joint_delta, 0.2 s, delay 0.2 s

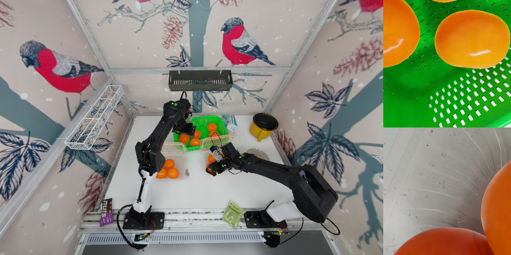R joints 34 89 46 -19 -20 7, 256 -63 52, 17 55 -82, 57 -73 -37, 89. L joints -24 132 141 -90 8 -5, 418 92 173, 7 -20 -98, -35 -92 16, 88. Camera -50 58 804, 64 0 -77, -1 -100 -1

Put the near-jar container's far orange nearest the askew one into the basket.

R500510483520509506483 L428383391485451903497
